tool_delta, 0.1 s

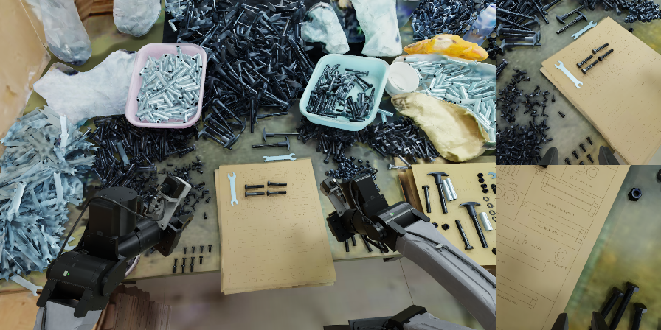R 228 762 249, -17 93 33, 87 -1 49, 20. L -145 601 211, 44 68 59, 80 0 -60, 34. Camera 870, -1 88 48, 100 1 0

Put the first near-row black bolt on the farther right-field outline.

R461521510491511550501 L500500500500500500501
